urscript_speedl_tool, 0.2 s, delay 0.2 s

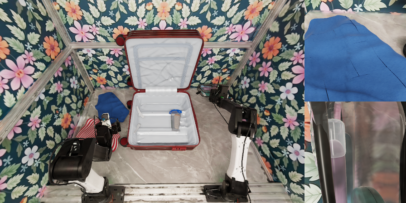R 481 763 712, 11 54 83, -6 84 -53, 42. L -275 717 426, -17 27 95, 99 4 16, 94. Camera 805, 0 77 63, 100 0 0

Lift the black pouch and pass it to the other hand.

speedl(in_tool([-0.015, -0.041, -0.132, 0.06, -0.05, 0.01]), a=5) # right
rq_move(215) # right
speedl(in_tool([0.000, 0.000, 0.000, 0.00, 0.00, 0.00]), a=5) # left
rq_move(0) # left
